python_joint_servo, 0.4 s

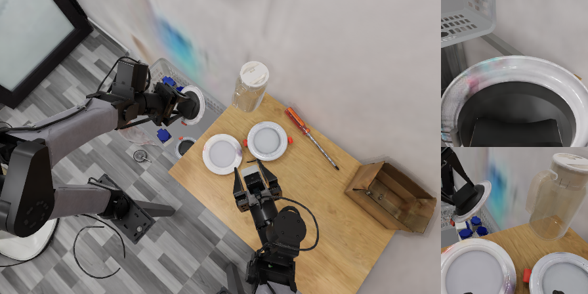R joints 27 81 25 39 -28 -19, 299 18 134, 53 81 -26, 85 -50 16, 54. L joints 23 84 38 -9 31 -74, 335 285 56, 64 -27 -72, 76 6 65, 52. Camera 174 -1 715, 20 17 -96, 65 -76 0
right.servo_j([0.473, 1.420, 0.439, 0.682, -0.492, -0.338])
right.gripper.move(0.054)
left.servo_j([0.398, 1.471, 0.670, -0.163, 0.536, -1.293])
left.gripper.move(0.052)

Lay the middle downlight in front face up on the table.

right.servo_j([0.537, 1.408, 0.427, 0.745, -0.501, 0.014])
left.servo_j([0.353, 1.174, 0.566, -0.102, 0.696, -1.325])
left.gripper.move(0.012)
